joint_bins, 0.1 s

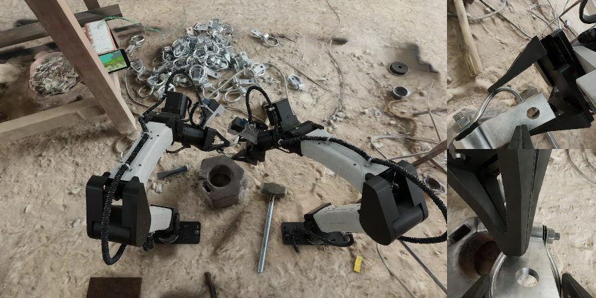R joints 29 74 47 -25 -39 -37, 229 15 146, 13 78 -62, 99 -17 -1, 66. L joints -9 71 52 -47 57 14, 225 50 183, 8 -86 -50, -62 -44 65, 0. Camera -179 47 816, 52 1 -86, 1 -100 -1

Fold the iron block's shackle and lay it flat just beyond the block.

128 128 128 128 128 128 69 123 127 121 139 125 122 0
